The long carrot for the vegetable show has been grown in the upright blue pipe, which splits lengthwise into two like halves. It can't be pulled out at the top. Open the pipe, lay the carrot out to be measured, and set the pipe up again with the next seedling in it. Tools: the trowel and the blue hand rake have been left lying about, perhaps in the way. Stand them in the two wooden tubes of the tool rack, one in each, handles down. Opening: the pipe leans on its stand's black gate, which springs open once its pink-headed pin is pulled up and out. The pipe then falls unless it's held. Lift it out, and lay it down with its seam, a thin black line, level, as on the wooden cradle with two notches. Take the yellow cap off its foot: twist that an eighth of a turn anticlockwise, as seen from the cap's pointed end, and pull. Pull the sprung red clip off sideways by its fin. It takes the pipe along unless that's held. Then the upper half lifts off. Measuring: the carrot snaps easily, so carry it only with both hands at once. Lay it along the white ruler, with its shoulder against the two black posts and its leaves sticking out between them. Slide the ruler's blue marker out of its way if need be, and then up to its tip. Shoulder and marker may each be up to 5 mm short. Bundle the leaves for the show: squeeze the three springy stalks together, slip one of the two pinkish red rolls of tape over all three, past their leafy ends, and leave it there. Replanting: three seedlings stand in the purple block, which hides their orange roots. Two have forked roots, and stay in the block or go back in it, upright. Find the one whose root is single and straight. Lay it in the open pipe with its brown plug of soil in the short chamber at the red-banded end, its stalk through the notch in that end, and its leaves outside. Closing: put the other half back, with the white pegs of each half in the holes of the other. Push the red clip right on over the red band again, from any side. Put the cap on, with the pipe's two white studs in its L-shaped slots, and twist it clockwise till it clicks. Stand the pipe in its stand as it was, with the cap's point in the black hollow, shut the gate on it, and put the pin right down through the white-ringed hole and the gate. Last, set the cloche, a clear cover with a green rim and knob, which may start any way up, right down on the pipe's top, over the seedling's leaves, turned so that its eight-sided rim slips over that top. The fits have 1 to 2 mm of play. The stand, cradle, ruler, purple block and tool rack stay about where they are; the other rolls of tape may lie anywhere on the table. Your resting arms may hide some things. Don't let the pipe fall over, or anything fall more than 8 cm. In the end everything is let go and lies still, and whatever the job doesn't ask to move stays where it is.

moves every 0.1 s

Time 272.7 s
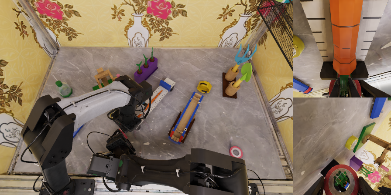C560 R470665303489559580453426548054 L472664308484596478578499437010

R499499500500501501526
R499499501500501501522
hold
hold
hold
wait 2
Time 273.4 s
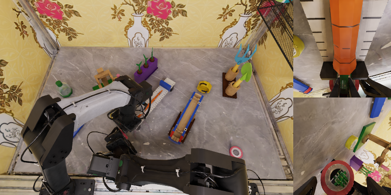C560 R470665303489559580454426549078 L472664308484596478578499437010

R499496494500499501500
R498493488500497501500
R502485479500494502500
R506478471500492504500
R510474464500490504500
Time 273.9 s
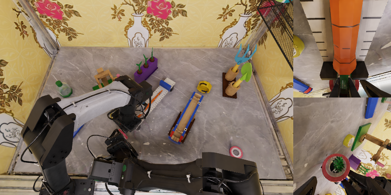C560 R471660298484558580454424546078 L472664308484596478578499437010

R511473463500490505500
R508484474500493503500
R505496485500496500500
R502506494
R502510497499499497500
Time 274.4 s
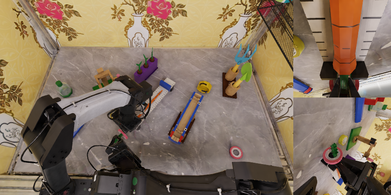C560 R472652291475557579456421543078 L472664308484596478578499437010

R502509496499499497500
R502509496499499497500
R502509497500499497500
R501509497500499497500
R501509497
R501509497
R501509496
R501509496
R501509497
R501509497
R501509497
R501509497
R501509497
R501509497
R501508497
